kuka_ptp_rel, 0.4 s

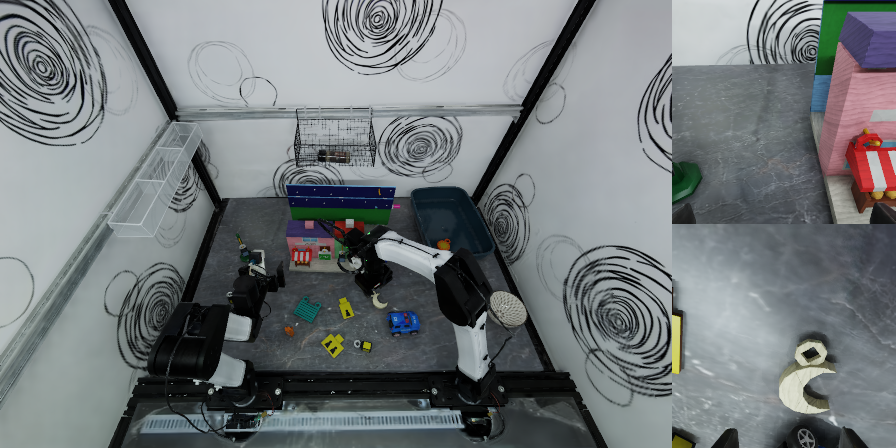R joints 40 118 92 -70 -1 4, 274 -68 71, -9 -7 -99, 59 -81 1, 52. L joints -3 85 9 62 1 0, 350 278 110, 97 -8 -24, -8 -100 1, 89. Camera -128 55 890, 64 0 -77, -1 -100 0

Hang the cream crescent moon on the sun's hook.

R: PTP_REL {A1 0.02, A2 0.14, A3 0.15, A4 -0.16, A5 -0.01, A6 -0.11}
R: GRIP(52.3)
